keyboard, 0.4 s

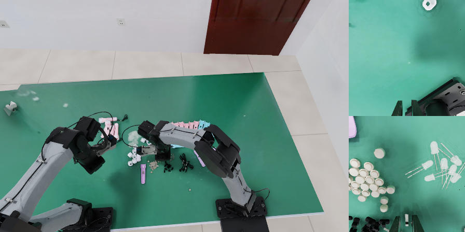R -50 883 324, 1 100 0, -5 0 100, 15. L -302 754 237, 0 100 -1, 75 -1 -66, 12. Camera 900, 0 85 52, 100 0 0

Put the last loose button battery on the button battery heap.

R> d11 r29 s14 i2 j4
